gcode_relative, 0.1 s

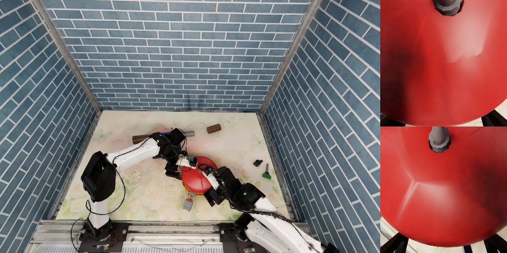R 158 -177 114, 40 31 -86, 64 -77 2, 91. L 252 -33 105, -16 -43 -89, -96 28 3, 86. Camera -108 -59 899, 63 -1 -78, 0 -100 2

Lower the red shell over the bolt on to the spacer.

T1 G91 G1 X-0.1 Y-0.2 Z-2.7 A0.0 B0.0 C0.0 S90.2
T2 G91 G1 X-0.1 Y0.0 Z-2.9 A-0.2 B-0.2 C0.0 S86.5
